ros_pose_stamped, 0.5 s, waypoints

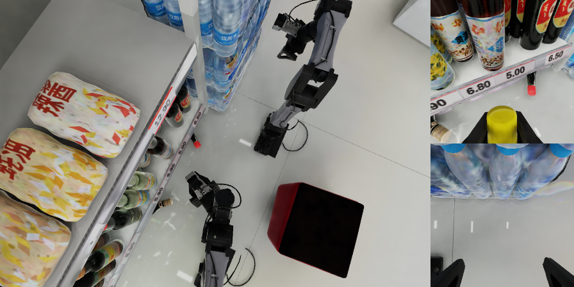R 112 -600 221, 46 -3 -89, 2 -100 5, 92. L 208 18 203, 81 -39 -44, -44 -90 -1, 30. Camera 128 4 957, 8 -17 -98, -90 -43 0
right_pose: {position: {x: 0.1116, y: -0.5997, z: 0.2205}, orientation: {x: 0.971, y: 0.018, z: 0.238, w: 0.021}}
right_gripper: {position: 0.0920}
left_pose: {position: {x: 0.2081, y: 0.0178, z: 0.2029}, orientation: {x: 0.828, y: -0.193, z: 0.514, w: 0.114}}
left_gripper: {position: 0.0298}

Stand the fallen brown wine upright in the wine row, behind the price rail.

right_pose: {position: {x: 0.1117, y: -0.5996, z: 0.2207}, orientation: {x: 0.971, y: 0.017, z: 0.238, w: 0.021}}
left_pose: {position: {x: 0.2172, y: 0.0334, z: 0.2761}, orientation: {x: 0.720, y: -0.120, z: 0.666, w: 0.151}}
left_gripper: {position: 0.0000}
